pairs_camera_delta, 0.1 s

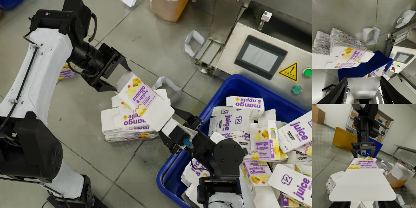R 12 23 617, -75 -62 23, 63 -78 -6, 46. L -97 -70 696, 54 33 77, 61 -78 -9, 63. Camera 802, 0 -46 -89

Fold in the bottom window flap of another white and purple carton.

R: position x=-3 y=-2 z=+1 rotation rx=-0.1 ry=+0.0 rz=+0.0 grip=-6 | L: grip=-2
